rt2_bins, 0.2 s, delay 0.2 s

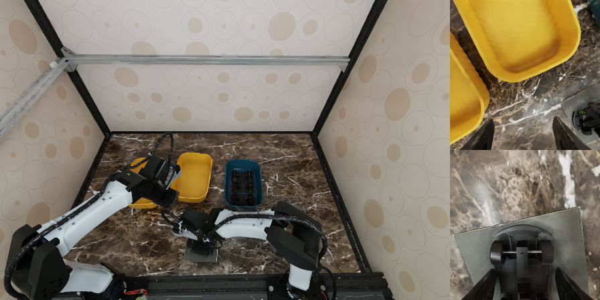R 149 30 18, 7 25 -97, 97 -25 0, 63. L 280 147 133, 33 -18 -92, -49 -87 0, 62. Camera -116 -44 866, 65 -2 -76, -2 -100 2

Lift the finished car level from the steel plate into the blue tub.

0 128 128 128 129 129 129 94 128 128 128 128 128 128 83
